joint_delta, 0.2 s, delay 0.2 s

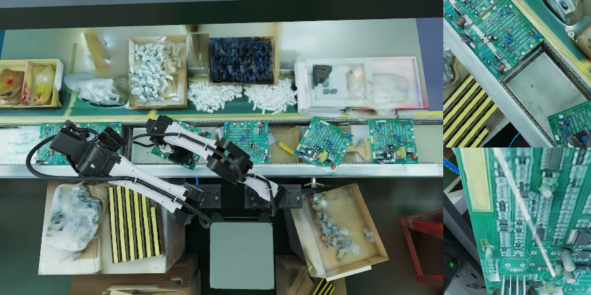R joints 62 128 109 -89 -12 -8, 139 176 199, -33 -15 -93, 89 -39 -25, 16. L joints 62 77 100 -84 6 12, 145 402 442, 32 39 -86, 76 -65 -2, 92. Camera -11 -2 1234, 19 5 -98, 0 -100 -5

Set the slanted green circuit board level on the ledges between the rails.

R508489502532497741484
